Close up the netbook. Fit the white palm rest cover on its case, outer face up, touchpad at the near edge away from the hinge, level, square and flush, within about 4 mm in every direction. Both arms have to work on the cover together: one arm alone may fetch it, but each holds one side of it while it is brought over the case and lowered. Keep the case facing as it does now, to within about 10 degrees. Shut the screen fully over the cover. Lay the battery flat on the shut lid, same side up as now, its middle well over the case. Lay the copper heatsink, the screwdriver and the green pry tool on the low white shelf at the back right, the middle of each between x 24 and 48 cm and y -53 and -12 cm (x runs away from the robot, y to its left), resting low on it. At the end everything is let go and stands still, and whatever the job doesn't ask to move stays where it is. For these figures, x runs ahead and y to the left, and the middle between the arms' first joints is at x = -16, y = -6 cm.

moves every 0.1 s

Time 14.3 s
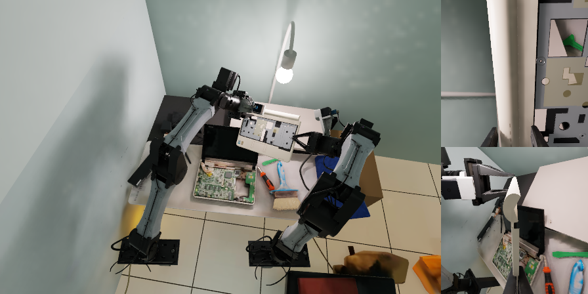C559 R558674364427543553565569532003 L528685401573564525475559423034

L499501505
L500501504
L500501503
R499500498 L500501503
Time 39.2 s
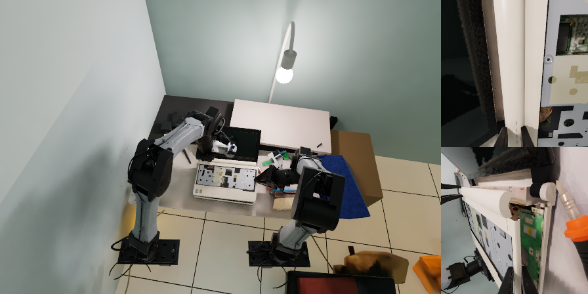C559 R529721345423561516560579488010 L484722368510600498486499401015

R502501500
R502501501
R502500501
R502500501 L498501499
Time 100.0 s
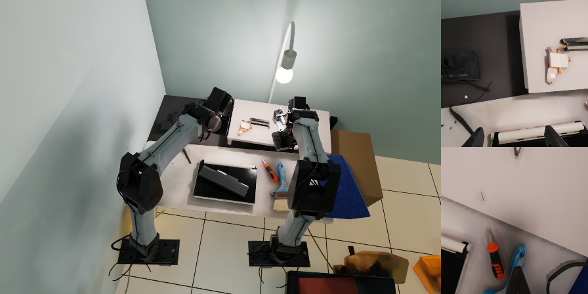C559 R554706374493597521597501523007 L493689387514585550597498476062

R489513485501495500540 L500502500
R480525472501490500532
R474531464501487500507
R477529470502487500500
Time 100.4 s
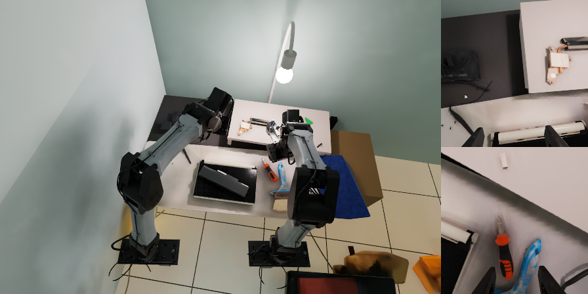C559 R549715364491598519595502532045 L493690387513585550597498476062

R483525480504489500500
R492514494504494500500
R496507498504497499500
R498500501503498499500
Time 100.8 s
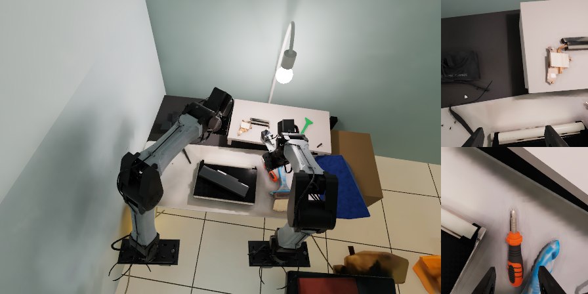C559 R546719362490597521592501539045 L493690387513585550597498476062

R498501498
R499501496
R499502495
R499502495
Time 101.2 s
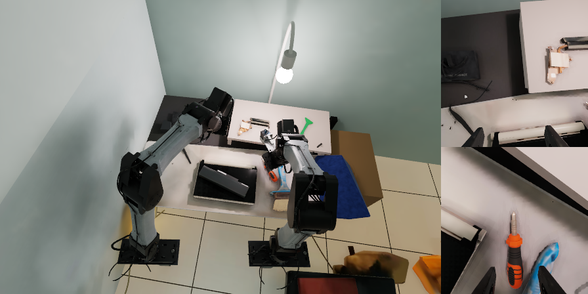C559 R546719362490597522592501540045 L493690387513585550597498476062

R500501496
R500500498
hold
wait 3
R501510498499500500495
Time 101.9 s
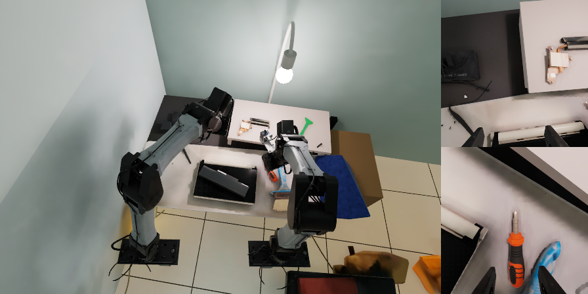C559 R545719361490597522592501540044 L493690387514586550597498476062

R502520497499499500495
R502529498
R502532502
R502530506
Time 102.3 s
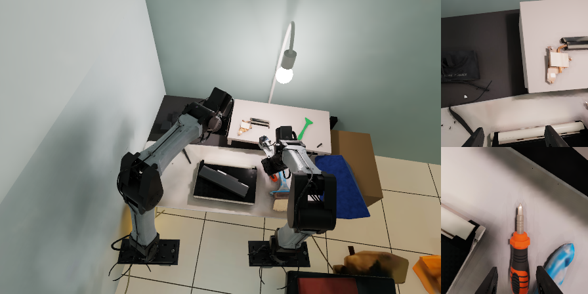C559 R545726359490597520591501541041 L493690387514586550597498476062

R502528506
R502518506
R502511506
R502507505
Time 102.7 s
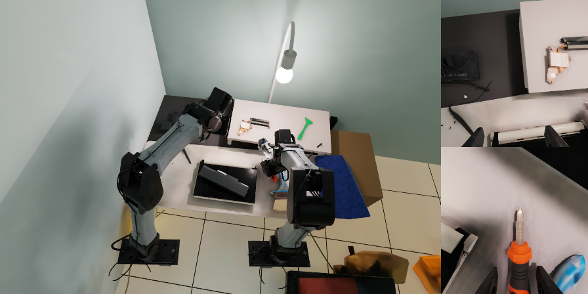C559 R545730360490597522591500541041 L493690387514586550597498476062

R502507503
R502508502
R502508501
R501506500
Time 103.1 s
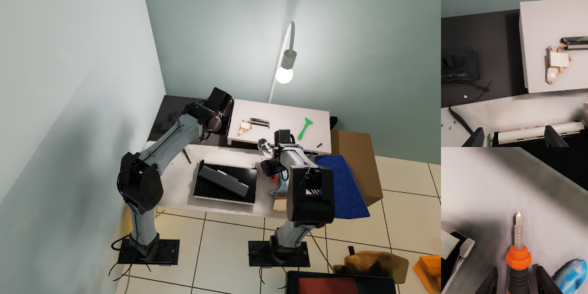C559 R545732360490597521591501541041 L493690387514586550597498476062

R501503501
hold
hold
hold
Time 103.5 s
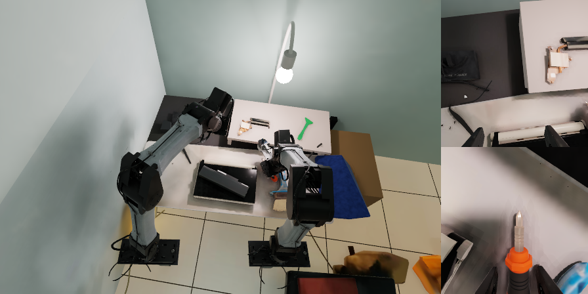C559 R545732360490597521591501541041 L493690387514586550597498476062

hold
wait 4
R499499501500499500460
R499499501500499500460
R499499501500500501477
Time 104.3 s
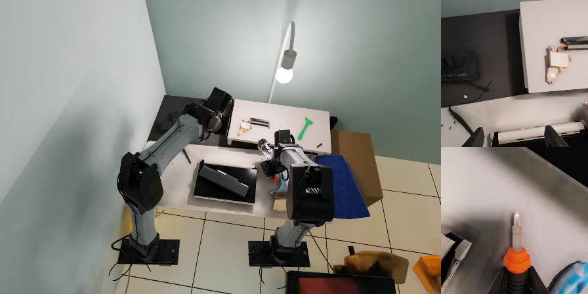C559 R546732360490597521591501541024 L493690387514586550597498476062

R499499500500500501477
R499499500500500500477
hold
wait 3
R500490500
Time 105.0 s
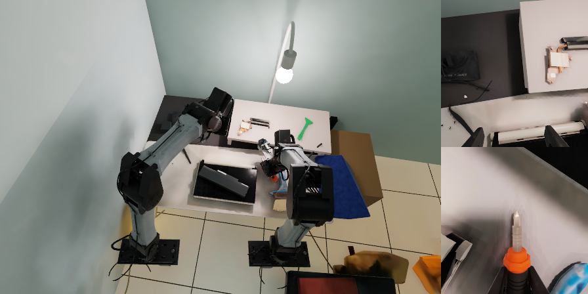C559 R545732361489597520591501541023 L493690387514586550597498476062

R500480500
R502463500500501500490
R503450499501503500490
R505438499501505500490
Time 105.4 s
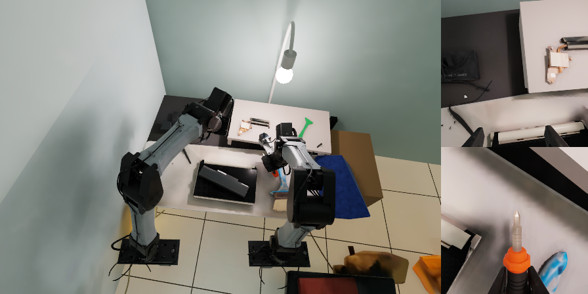C559 R546722363489597521591501541024 L493690387514586550597498476062

R508433498500507500490
R516448513498512500490
R522465526496516500490
R526486541495519501490
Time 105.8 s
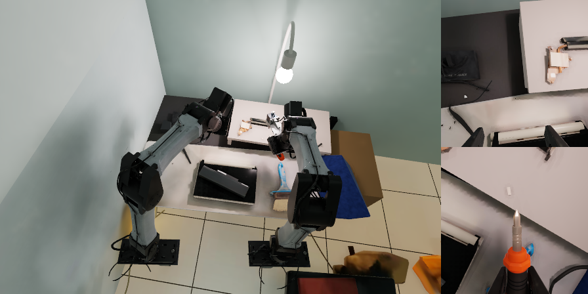C559 R550703373491596527595500532024 L493690387514586550597498476062

R529502548493521500490
R529506550494521500490
R530502552496521499490
R528502548498520499490
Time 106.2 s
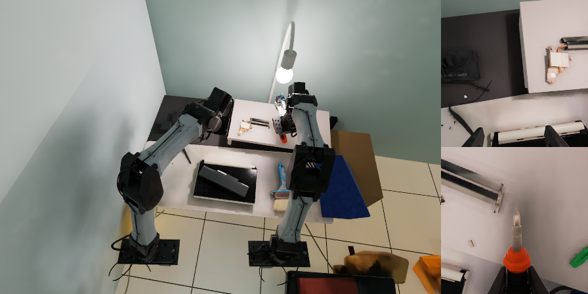C559 R557704393495597525599502515024 L493690387514586550597498476062

R527506544498519499490
R520522528496516499490
R515534517495512499490
R510535503495508499490
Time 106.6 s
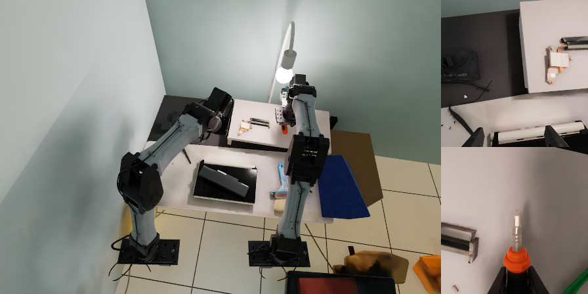C559 R561710404497597523600503502024 L493690387514586550597498476062

R508527502498506499490
R508515502500504498490
R507509502501504498490
R507506502501503498490
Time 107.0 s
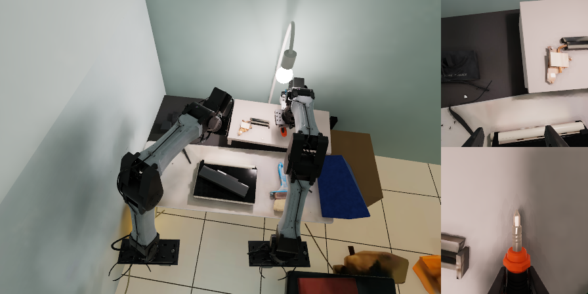C559 R562713404497597523600503500024 L493690387514586550597498476062

R507507501500503498490
R506506500500503498490
R506506499500503498490
R505506499
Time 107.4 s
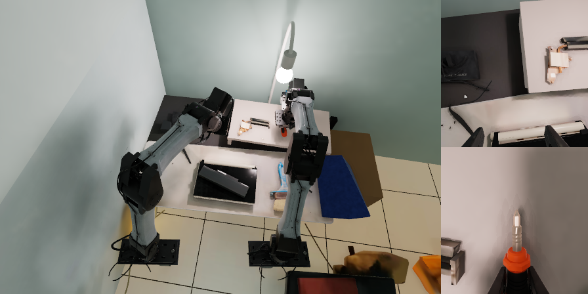C559 R563715404498597523600502499024 L493690387514586550597498476062

R504503499
R503499501
hold
hold
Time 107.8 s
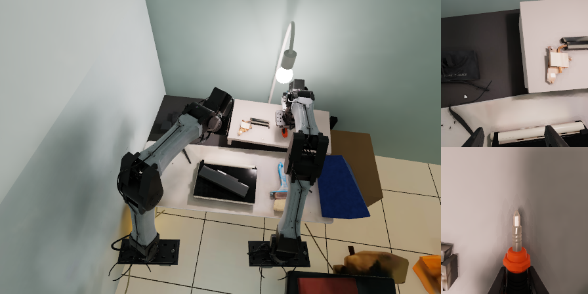C559 R564715404499597523600501498024 L493690387514586550597498476062

hold
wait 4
R499499499500499500519
R499499499500499500519
R499499499500499500517
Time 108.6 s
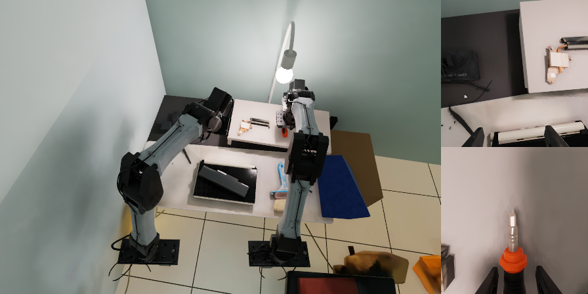C559 R564715404500597523600500497040 L493690387514586550597498476062

R497499499
R497499499
R497499499
R498499499
R498499499
R498490499
R499480499
R501465494
R503452492
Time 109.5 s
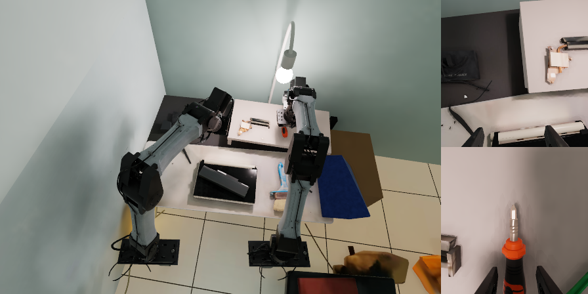C559 R564711404500598522600500498041 L493690387514586550597498476062

R508449474
R513446457
R518452446
R519461445
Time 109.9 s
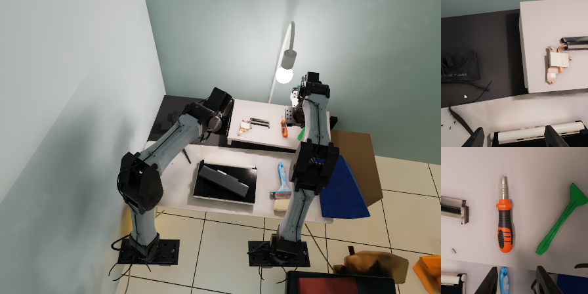C559 R569696391500597523600500497041 L493690387514586550597498476062

R514477456
R509488468
R504495485
R502497494
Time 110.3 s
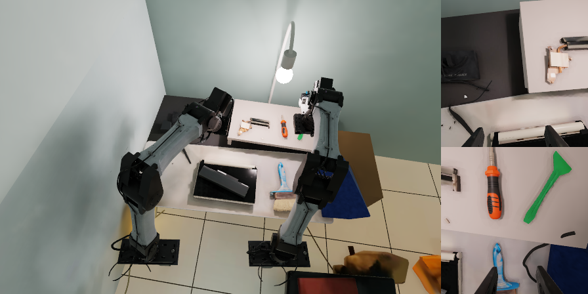C559 R572692381500597522600500497041 L493690387514586550597498476062

R500497500
R501496501
R501497501
R501496501
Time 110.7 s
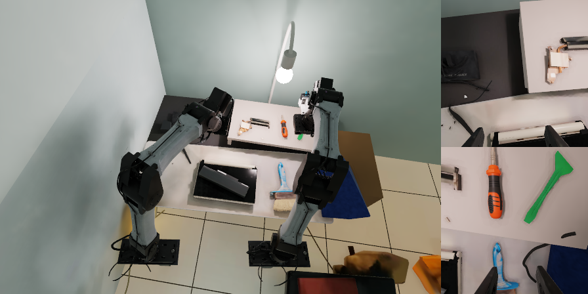C559 R572692381500597522600501498041 L493690387514586550597498476062

R501496501
R501496501
R501496501
R501496501
R500496502
R500497502
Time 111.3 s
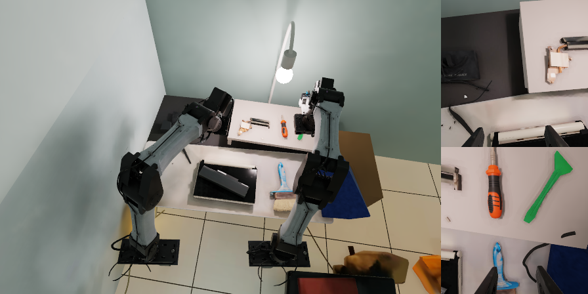C559 R572691381499597523600501498041 L493690387514586550597498476062

R500498501
hold
hold
hold
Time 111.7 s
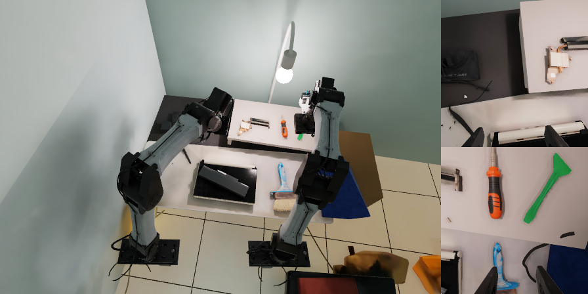C559 R572691381499597523600501498041 L493690387514586550597498476062

hold
hold
hold
hold
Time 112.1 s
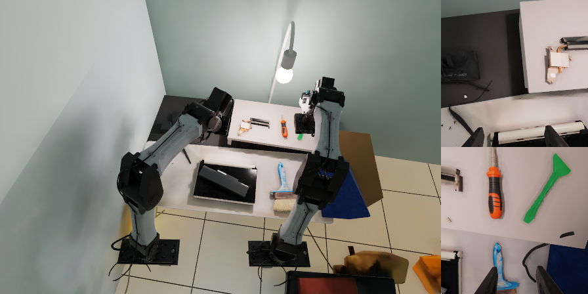C559 R572691381500597523600501498041 L493690387514586550597498476062

hold
hold
hold
hold
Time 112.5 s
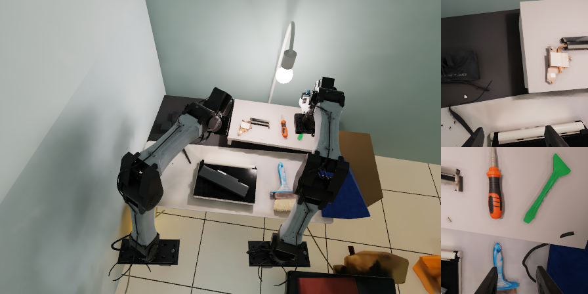C559 R572691381500597523600501498041 L493690387514586550597498476062

done
